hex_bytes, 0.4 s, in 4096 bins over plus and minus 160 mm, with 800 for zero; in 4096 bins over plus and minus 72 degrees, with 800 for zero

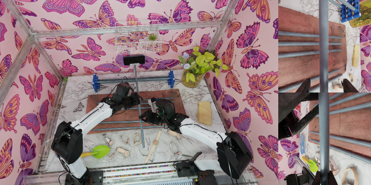R 4 791 367, -77 57 28, 62 78 13, 12. L -15 778 473, 57 67 46, 76 -65 1, 50. Camera 943, -1 83 56, 100 1 0

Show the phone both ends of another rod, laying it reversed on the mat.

7FB7FD8008037FC800FFF8068167EF7FC80780182E
